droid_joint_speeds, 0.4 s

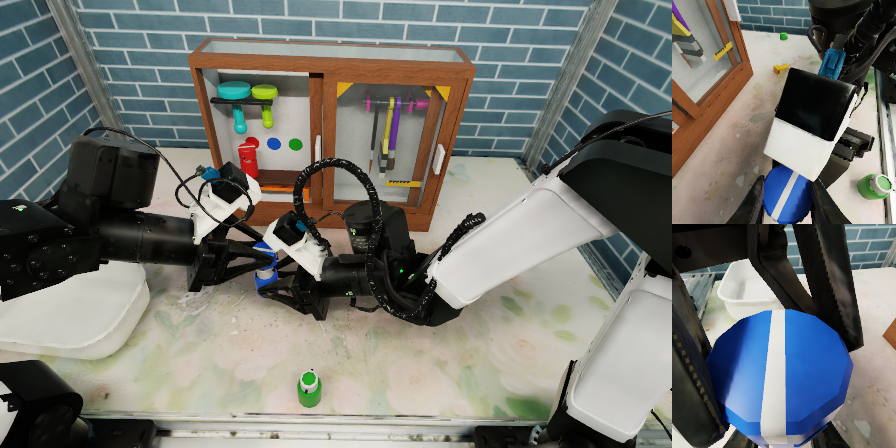R joints 52 99 33 45 -26 -10, 200 75 109, 16 93 -33, 99 -17 0, 34. L joints -30 53 28 -9 34 22, 197 81 178, 31 -83 -46, -94 -34 -3, 33. Camera -118 -12 522, 74 -2 -68, 1 -100 3

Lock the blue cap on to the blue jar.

[0.00, 0.00, 0.00, 0.00, 0.00, 0.00, 1.00, 0.01, 0.05, 0.01, -0.01, 0.01, 0.00, 1.00]
